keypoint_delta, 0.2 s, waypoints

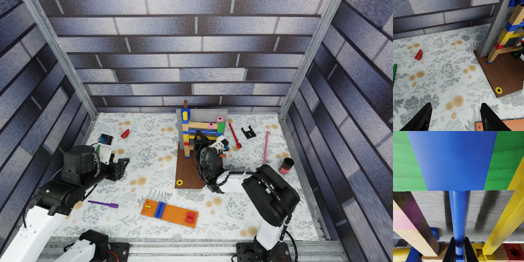R 8 666 541, -19 -2 98, -1 100 1, 11. L -279 613 380, 24 57 79, 95 0 -30, 60. Camera 875, 0 77 64, 100 0 0

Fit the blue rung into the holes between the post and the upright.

R507498499499517500500494499 L500500500504500499496499502
